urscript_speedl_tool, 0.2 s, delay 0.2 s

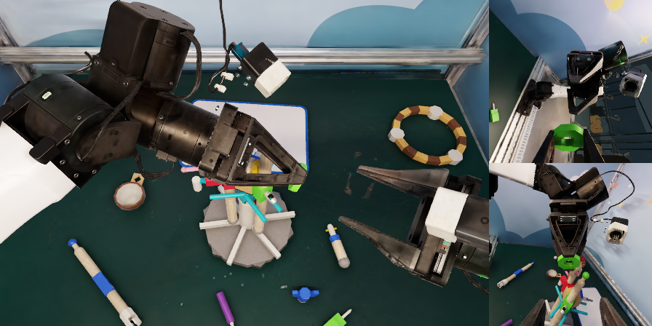R 125 328 170, -90 2 43, 39 -41 83, 49. L 50 321 195, 93 25 -28, 9 -88 -46, 29. Camera 703, 1 84 54, 100 -1 0

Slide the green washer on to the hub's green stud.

speedl(in_tool([0.013, -0.017, 0.029, 0.06, 0.05, 0.00]), a=5) # right
rq_move(122) # right
speedl(in_tool([0.003, 0.000, 0.001, -0.01, 0.01, 0.01]), a=5) # left
rq_move(255) # left
